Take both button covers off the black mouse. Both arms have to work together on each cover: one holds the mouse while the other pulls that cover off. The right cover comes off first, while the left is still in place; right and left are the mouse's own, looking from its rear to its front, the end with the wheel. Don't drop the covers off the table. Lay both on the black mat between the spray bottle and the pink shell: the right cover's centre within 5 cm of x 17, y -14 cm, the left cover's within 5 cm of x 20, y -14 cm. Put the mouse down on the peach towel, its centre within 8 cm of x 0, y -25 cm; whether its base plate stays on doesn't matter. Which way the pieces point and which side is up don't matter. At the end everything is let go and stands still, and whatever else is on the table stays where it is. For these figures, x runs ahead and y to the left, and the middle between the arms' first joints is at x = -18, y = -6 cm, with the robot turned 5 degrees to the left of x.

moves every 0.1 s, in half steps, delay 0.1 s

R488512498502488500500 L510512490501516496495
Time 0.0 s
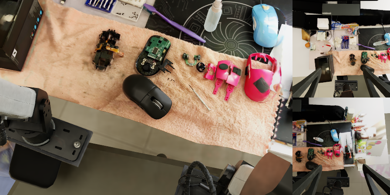C569 R575610324513589543594502467094 L457607368515589543594499467094

R474524496506476499500 L520524479502532490500
R462532496510464500500 L530530469504548487500
R454524498516456499500 L536520466511556482500
R453514504523454498500 L542510467516560478500
R452516506523452498500 L546512467516564476500
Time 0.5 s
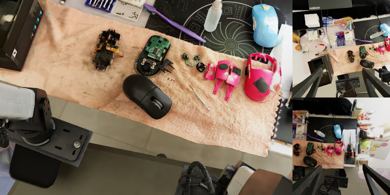C569 R571618321506590544598503481094 L459615363526590535587494452090

R452518506522452500500 L548514468514564476500
R452518508522452500500 L551516464514566476500
R452518506522452500500 L551514462516566476500
R452518506522452500500 L550514460517566474500
R450518506524450500500 L548512459515564474500
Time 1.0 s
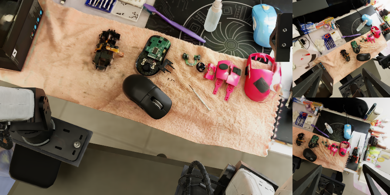C569 R563625321494587549600504507094 L465622357546585524564486425090

R450518506524450502500 L546514455513564474500
R449518503524450502500 L545516453511564473500
R449518503524452502500 L543522451507562473500
R447518501524452502500 L544526447500562474500
R447518501522450502500 L543526440498560473500
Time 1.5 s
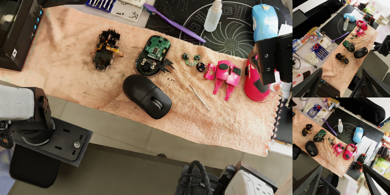C569 R556633320480583551594503533094 L471628352560579511532489406090

R445516501522450502500 L543522438497560473500
R443518500524450502500 L544520434497562473500
R441520500524450504500 L546520433495562471500
R440520498524450504500 L544520433493560470500
R441518500523450506500 L542518432493558472500
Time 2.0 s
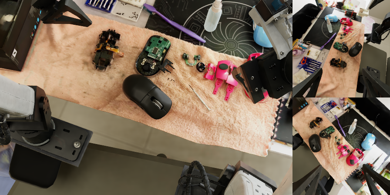C569 R549641319467580550583500556094 L476636346567573490495491401090

R441518498521450506500 L542514432493558472500
R441518498521450506500 L540514430491558472500
R440522496519450507500 L539516430488556474500
R440526494519450509500 L543524426487550480494
R454516496515464509500 L535510439487532483494
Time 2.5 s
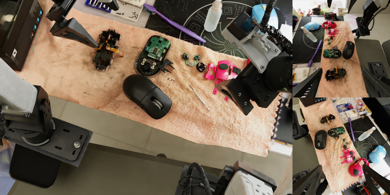C569 R541647318454577545564494576094 L482644338565568466458495409088

R468502499512476510500 L522496457488516488500
R478490500510486510500 L512486480490504488500
R480490501506490511500 L509484483488500490500
R480492499504494511500 L509484483487498492500
R480492497502494511500 L509484483485498491500
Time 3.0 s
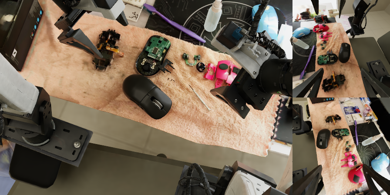C569 R538649318450575543556490583094 L485646334562566459448496415084

R482492497502496511500 L507486483487498494500
R487496496501496508500 L503488482487498496500
R490498496 L501490484488500498500
R494500497 L498492487492500501500
R497502495 L497496491
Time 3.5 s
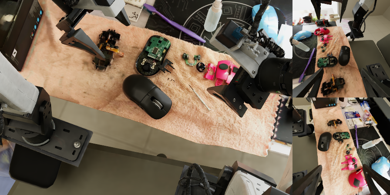C569 R536648319446572544554490584094 L486644332565562457449495414084

R499502496 L497498495
R501502496
hold
hold
hold
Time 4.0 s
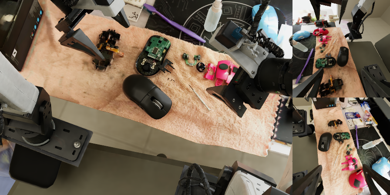C569 R536648319445571544554490584094 L486644331565561455449492415084

hold
L510528492505506497500
L519554481509512493500
L526568480514514490500
L534574490523516486500
L539578499527516482500
L538574503527514482500
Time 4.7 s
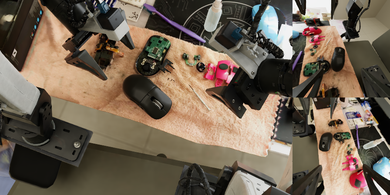C569 R536648318445572543554491584094 L488653324562560449442491419084

L540576505527512482500
L539570509527510482500
L539564511525508484500
L534552516521506485500
L531544522517502487500
